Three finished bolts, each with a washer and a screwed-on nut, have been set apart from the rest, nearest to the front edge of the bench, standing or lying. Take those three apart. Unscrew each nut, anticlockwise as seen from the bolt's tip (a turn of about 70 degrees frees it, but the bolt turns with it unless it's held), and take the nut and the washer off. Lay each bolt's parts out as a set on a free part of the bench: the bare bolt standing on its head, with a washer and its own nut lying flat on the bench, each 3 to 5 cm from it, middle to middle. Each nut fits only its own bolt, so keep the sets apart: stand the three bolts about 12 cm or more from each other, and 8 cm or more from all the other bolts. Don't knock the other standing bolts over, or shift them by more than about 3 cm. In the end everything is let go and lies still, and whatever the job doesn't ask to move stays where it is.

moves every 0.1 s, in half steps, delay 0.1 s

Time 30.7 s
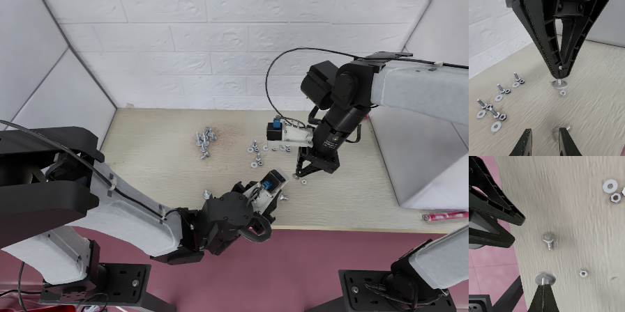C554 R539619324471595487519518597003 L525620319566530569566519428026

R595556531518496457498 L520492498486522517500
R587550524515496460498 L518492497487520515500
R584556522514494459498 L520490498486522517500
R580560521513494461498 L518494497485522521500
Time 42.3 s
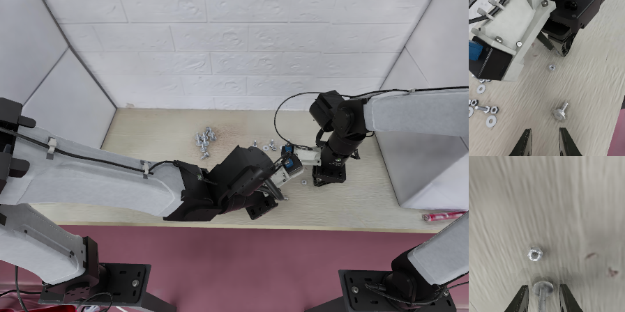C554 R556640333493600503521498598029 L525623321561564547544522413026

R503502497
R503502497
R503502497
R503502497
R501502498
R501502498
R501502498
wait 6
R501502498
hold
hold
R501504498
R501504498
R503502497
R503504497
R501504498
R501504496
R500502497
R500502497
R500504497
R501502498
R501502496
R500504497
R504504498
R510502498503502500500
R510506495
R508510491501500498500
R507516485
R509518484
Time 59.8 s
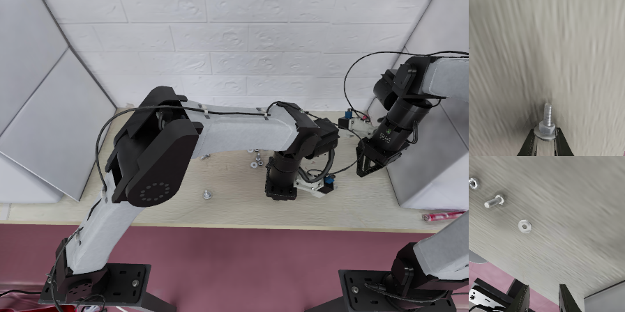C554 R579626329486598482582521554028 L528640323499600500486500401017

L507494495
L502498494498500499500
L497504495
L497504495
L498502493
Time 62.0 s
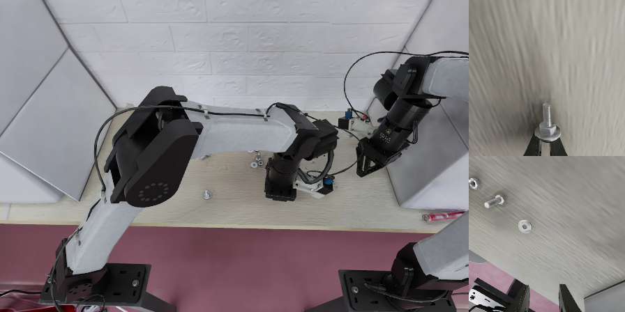C554 R579626329486598482582521554028 L528641323499600500486500401009

R478488507499512502500 L506468500502500494492
R456476515495524503500 L507438501503498490492
R454474514495526503500 L510432501506498487492
R444478507489532504500 L515430507515490473492
R439482501482540506500 L518438510524484463492
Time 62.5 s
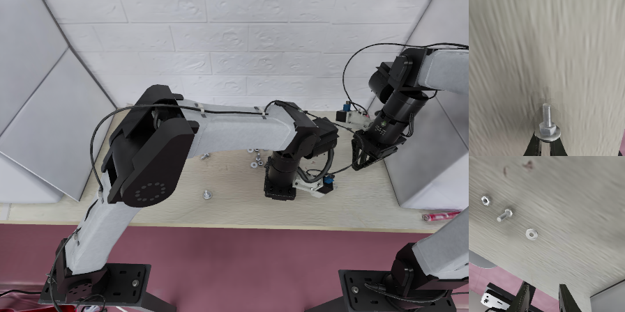C554 R576623332485597483586522546028 L528638322501600501487501401009

R432484500479548506500 L514446512527476460492
R429484500478552505500 L508450512527472462492
R428480499478554505500 L504452517527470462492
R429480500478554505500 L503452521527468462492
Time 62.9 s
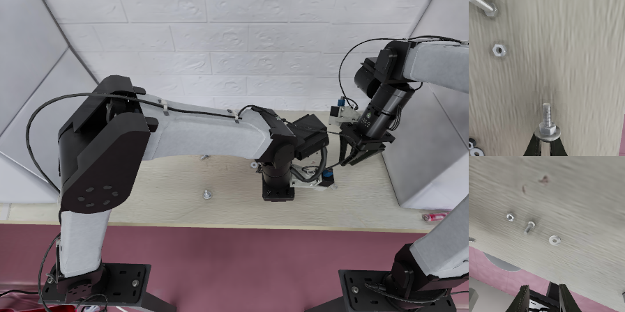C554 R567620333479595477593526525028 L530635323522597513497514401009

R429480497476556506500 L503450521528468461492
R429480497475556505500 L505450522528468461492
R427478496475556505500 L502450523528466461492
R426478497475554505500 L502450523527466462492
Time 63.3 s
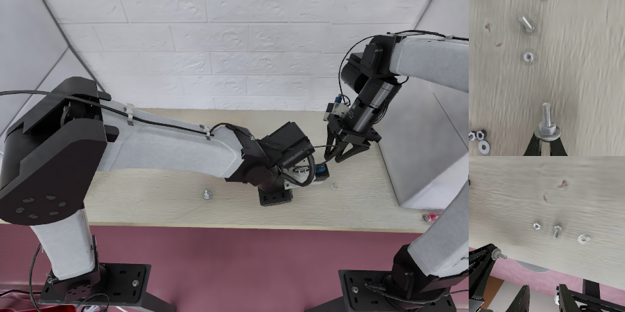C554 R557617334471592475596529497028 L531632324540587530513526404009

R426478500475554505500 L500452524525466461492
R426480503476554506500 L499450526527466460492
R428480501474554506500 L498450527527464460492
R428478499474554506500 L499450526527464460492
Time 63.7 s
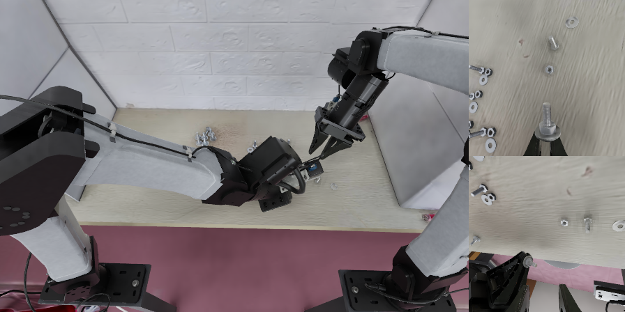C554 R547614335463589473591529470028 L532629326552572546532534411009

R429478500475554505500 L496468526526464464492
R435480499475550505500 L492484525523466470492
R450484497479540503500 L490494523516470482492
R464486499487524502500 L490496523515470479492
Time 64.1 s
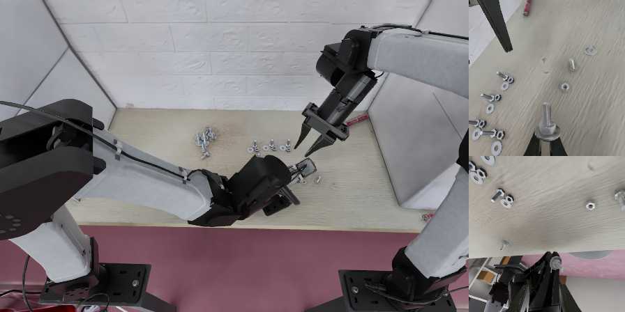C554 R538612335455586474580526445028 L532626327558554561549536421009

R474488499495512503500 L495490525519468472492
R485496495496506502500 L495486522521470473492
R494504492494504500500 L492494519516472482492
R498508487494502500500 L492494519512476486492
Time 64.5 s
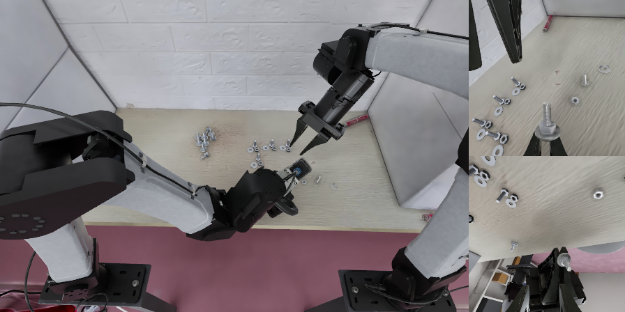C554 R536611336453585475575523438028 L533625329559539571562534430009

R502512486493502499500 L493490518510478485492
R503516484492502501500 L494490516509482487492
R501516483492502501500 L496490517513478479492
R500514482492500501500 L499486520519474472492
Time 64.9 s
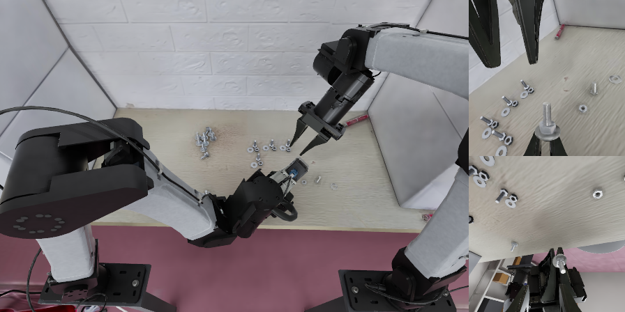C554 R536611336453584474574523437028 L532623330556529577570532437009

R500512484493500499500 L496496517514478480492
R500512484493500499500 L491506513505482497492
R500512487494500500500 L492500512503488500492
R500512484494500500500 L498492509504490498492
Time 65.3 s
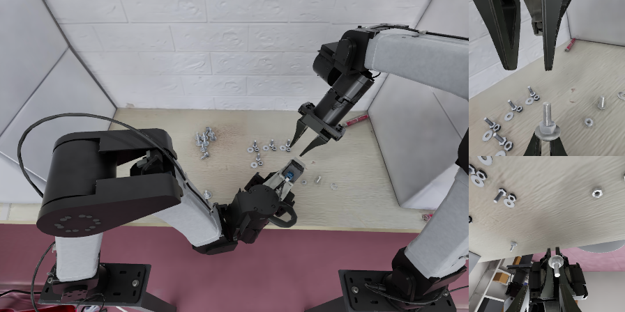C554 R536611335453584474574522437028 L532623332553519582577528443009

R500512484493500499500 L499494507503492500492
R500512484493500499500 L502494507503494500492
R500510487494500500500 L502494507501494498492
R500510487 L502494507501494498492
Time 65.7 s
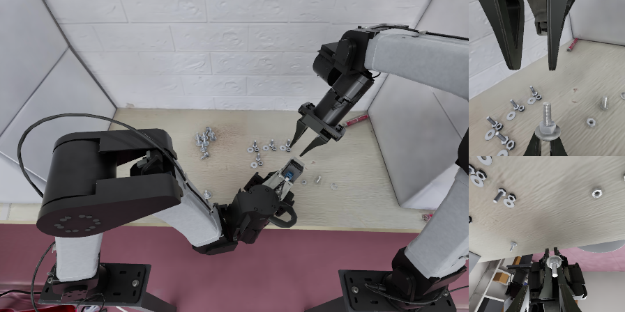C554 R536611335453584474574522437028 L532623332552519583578528444009

R499512486494500500500 L502494507501494498492
R499510486494500500500 L502494507503494500492
R499510486494500500500 L502494507503494500492
R500512484494500500500 L503494505
R502512486494500500500 L503494505
R500512484493500499500 L505494504
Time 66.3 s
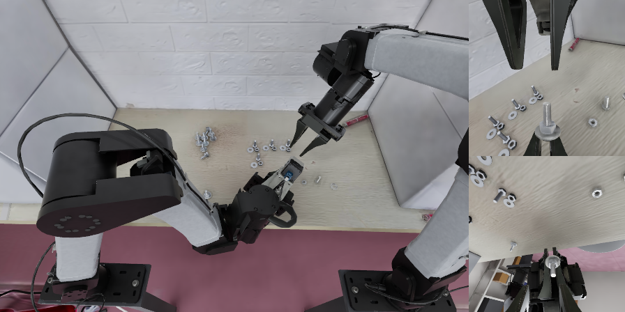C554 R536611335453584474574522437028 L532622332552518584579529445009

R499510486494500500500 L505494504
R500510487 L507494504
R500510487494500500500 L507494504
R487510476499500502500 L504498501500500500492
R475508465502498504500 L503502497
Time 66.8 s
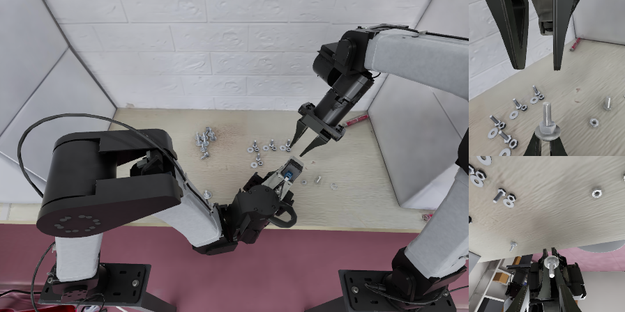C554 R536611335453584474574523437028 L531622332551518584579529446009

R473514458
R470510456
R479506466
R488510471496500502500
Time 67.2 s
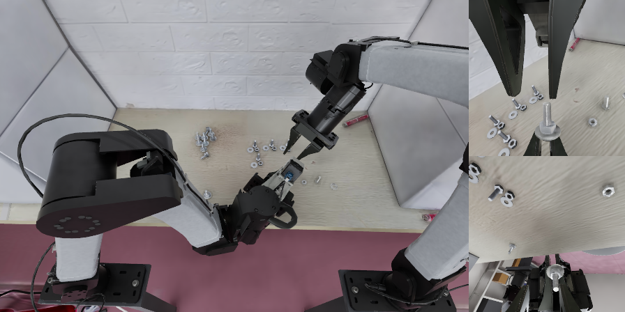C554 R532615333452584475574524438028 L532622332551518584579529446009

R492514475494498500500
R492516475493498499500
R492518475493498499500
R492524475491498498500
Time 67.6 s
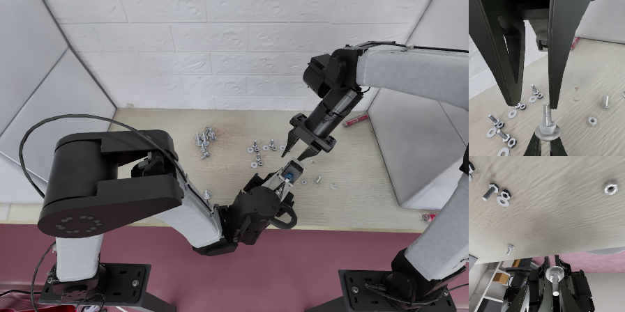C554 R532616332452584475574523437028 L531623332551519584579529446009

R492522475491498498500
R498518480491500498500
R505516485493502499500
R506516487494502498500
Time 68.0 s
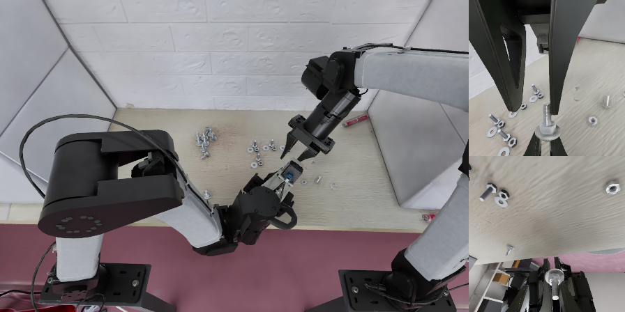C554 R531617332452584474574523437028 L531623332551519584579529446009

R505516485494500498500
R503516484493500499500
R503516484493500499500
R503516484494500498500
R503514484494500498500
R503514484493500499500
R503514484493500499500
R503514484494500498500
R503514484494500498500
R503514484493500499500
R503514484493500499500
R503514484494500498500
R503514484494500498500
R500516482493500499500 L500500500
R500516479492500501500 L500502497
R500516479492500501500
R498514480492500501500
R501514483493500499500
R503516484494500498500
